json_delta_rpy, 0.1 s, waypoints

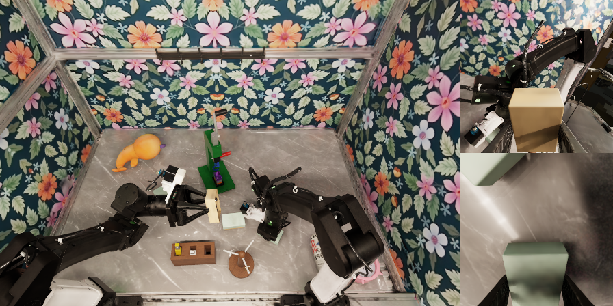R 232 -197 22, 0 -2 -100, 86 -51 0, 52. L 198 5 286, -4 -99 12, -92 8 37, 46. Camera -125 -60 885, 64 0 -77, -1 -100 -1

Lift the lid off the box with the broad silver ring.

{"right": {"position": {"x": 0.3, "y": 0.1, "z": 0.1}, "rotation": {"roll": -0.4, "pitch": 0.0, "yaw": -0.1}, "grip": 0.74}, "left": {"position": {"x": -0.2, "y": 0.1, "z": 0.2}, "rotation": {"roll": 0.0, "pitch": -0.2, "yaw": -0.7}, "grip": 0.46}}
